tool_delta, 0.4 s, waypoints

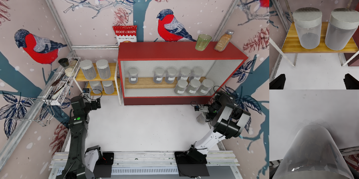R 555 794 396, -1 100 -2, 24 3 97, 80. L -292 626 443, -1 44 90, 100 0 1, 92. Camera 883, 0 76 65, 100 0 0

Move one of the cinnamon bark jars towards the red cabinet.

R500498493499500500493 L500500500500500500500
